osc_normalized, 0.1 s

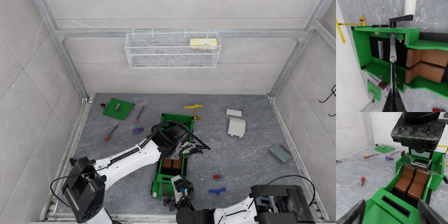R 160 54 133, 89 42 -18, 43 -90 0, 76. L 312 44 164, 57 -9 -82, -81 11 -58, 3. Camera -111 65 899, 63 0 -78, 0 -100 0

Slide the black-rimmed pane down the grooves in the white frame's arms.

[0.000, 0.000, 0.000, 0.000, 0.000, 0.000, -0.63, 0.006, 0.000, -0.008, 0.000, 0.000, 0.000, 1.00]
